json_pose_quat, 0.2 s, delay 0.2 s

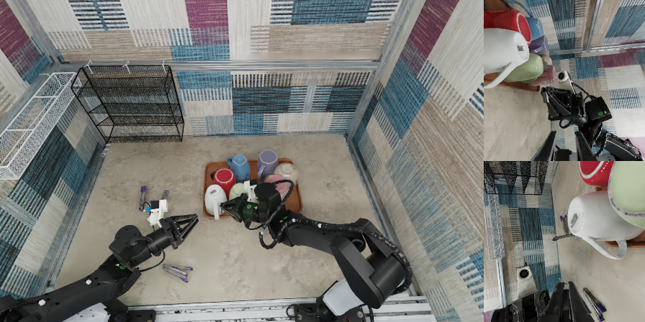R 297 -4 145, 41 84 -36, -12 -34 -93, 7. L 234 81 188, 56 -82 -4, -6 -9 99, 22. Camera -123 -58 883, 64 -1 -77, -3 -100 -2
{"right": {"position": [0.297, -0.004, 0.145], "rotation": [0.549, -0.806, 0.170, -0.140], "gripper": 0.007}, "left": {"position": [0.234, 0.081, 0.188], "rotation": [0.649, 0.700, 0.177, 0.238], "gripper": 0.022}}

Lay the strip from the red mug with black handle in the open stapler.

{"right": {"position": [0.285, 0.000, 0.190], "rotation": [0.646, -0.729, 0.161, -0.156], "gripper": 0.004}, "left": {"position": [0.238, 0.061, 0.204], "rotation": [0.684, 0.672, 0.199, 0.204], "gripper": 0.021}}
